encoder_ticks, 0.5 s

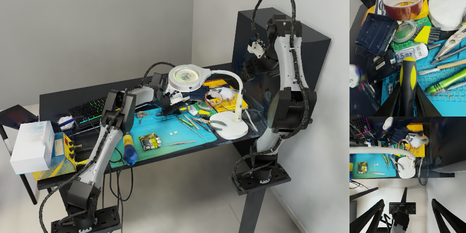R joints -22 64 91 -91 -11 -20, 195 -355 318, 47 1 -88, 1 -100 0, 93. L joints -38 154 132 -27 24 52, 471 -151 29, 21 -69 -69, -95 3 -32, 28. Camera -601 208 854, 76 -24 -61, -31 -95 0
1793,2772,3088,1008,1925,1818,93,1613,3806,3546,1745,2327,2639,28

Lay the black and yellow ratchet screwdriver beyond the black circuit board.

1793,2772,3088,1008,1925,1818,93,1609,3711,3473,1707,2317,2623,0
